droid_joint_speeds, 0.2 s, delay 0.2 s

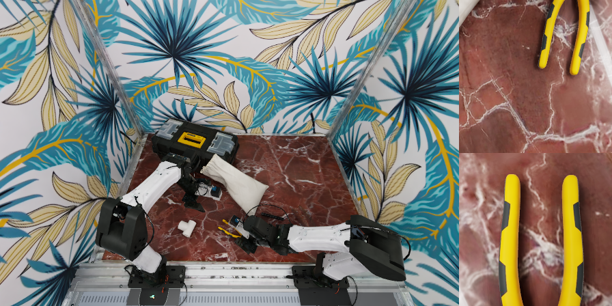R joints 66 82 29 0 5 3, 143 -11 24, 30 52 -80, 87 -49 1, 65. L joints -19 91 72 -70 30 89, 239 131 133, -16 -47 -87, -95 31 0, 74. Camera -104 48 868, 63 -1 -78, 0 -100 2

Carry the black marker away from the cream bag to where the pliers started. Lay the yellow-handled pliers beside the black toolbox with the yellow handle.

[-1.12, -0.48, 0.40, -0.81, -0.84, -1.30, 0.28, -0.04, 0.00, -0.01, 0.00, 0.00, 0.00, 0.20]
